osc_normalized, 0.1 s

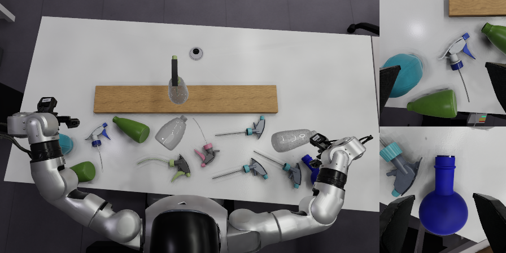R 188 -434 98, -10 -6 -99, 56 -83 0, 56. L 286 380 185, 25 2 -97, 1 -100 -2, 78. Camera 140 -20 859, 20 2 -98, 1 -100 -2

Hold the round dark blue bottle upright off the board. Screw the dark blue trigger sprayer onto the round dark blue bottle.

[-0.012, -0.004, -0.009, -0.001, 0.016, 0.005, -0.45, -0.005, 0.004, -0.011, 0.000, 0.008, 0.000, -1.00]
